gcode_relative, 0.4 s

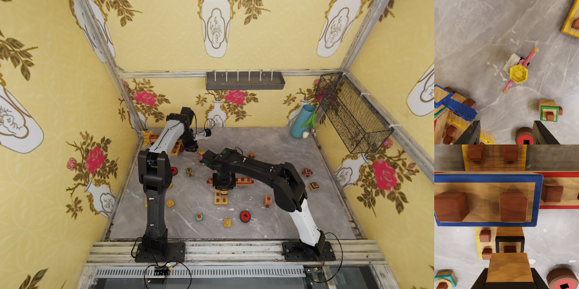R 256 36 88, 0 0 -100, 0 -100 0, 31. L 469 196 150, 22 -14 -96, -93 -31 -17, 47. Camera -141 58 882, 65 1 -76, 0 -100 -2

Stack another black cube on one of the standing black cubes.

T1 G91 G1 X0.2 Y0.2 Z-5.4 A-0.1 B0.0 C0.0 S0.0
T2 G91 G1 X0.0 Y0.0 Z0.0 A0.0 B0.0 C0.0 S46.6
